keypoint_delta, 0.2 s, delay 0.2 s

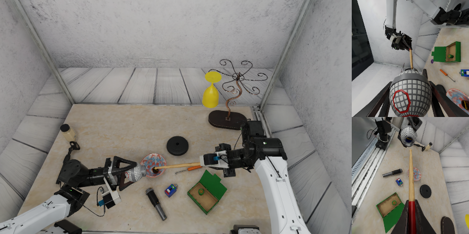R 96 618 333, -79 58 18, -8 -40 91, 12. L -144 638 314, 99 -7 11, 9 98 -18, 64. Camera 895, 0 75 66, 100 1 0

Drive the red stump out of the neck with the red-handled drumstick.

R502497504500495516503504494 L497516477476553496510587532
